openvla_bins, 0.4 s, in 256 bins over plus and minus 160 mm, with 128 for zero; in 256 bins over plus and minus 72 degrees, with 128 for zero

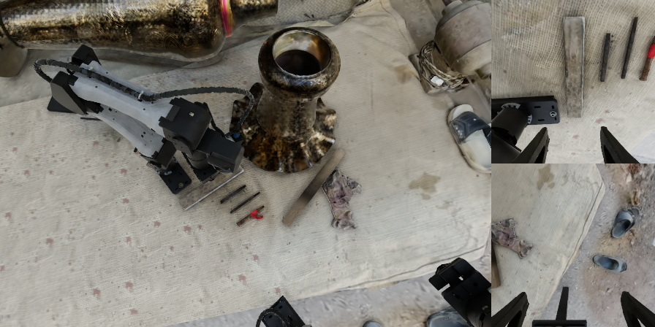R 386 225 486, 35 7 94, 63 72 -29, 92. L -105 18 739, -1 35 94, 58 76 -28, 52. Camera 841, 0 -36 -93

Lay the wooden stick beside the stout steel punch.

done
